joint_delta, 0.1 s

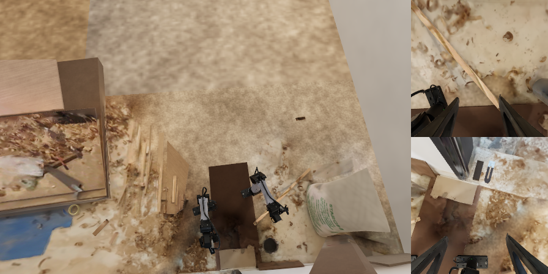R joints -14 78 101 -85 -7 -12, 277 -277 318, 49 1 -87, -1 -100 -1, 92. L joints 5 74 67 -77 -19 -65, 217 305 173, 9 34 -94, 95 -32 -3, 63. Camera 186 -283 2440, -31 11 -94, 33 94 0

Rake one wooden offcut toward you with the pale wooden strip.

L500522461511467325501
